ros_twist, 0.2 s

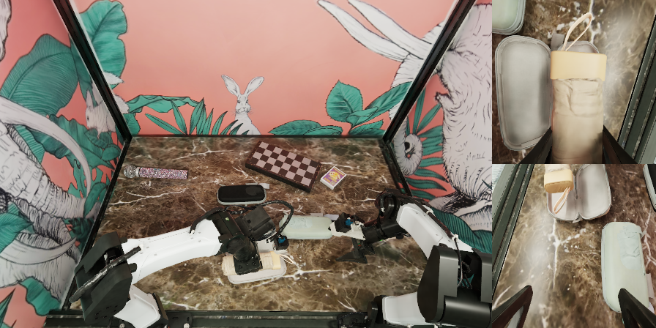R 203 -214 113, 0 71 -71, 100 3 3, 92. L 150 34 103, 5 -27 -96, -98 -19 0, 45. Camera -133 55 895, 63 0 -78, 1 -100 0

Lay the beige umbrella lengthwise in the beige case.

right_twist: {linear: {x: 0.000, y: 0.000, z: 0.000}, angular: {x: 0.00, y: 0.00, z: 0.00}}
right_gripper: {position: 0.093}
left_twist: {linear: {x: -0.001, y: 0.003, z: 0.000}, angular: {x: 0.01, y: 0.01, z: 0.01}}
left_gripper: {position: 0.032}
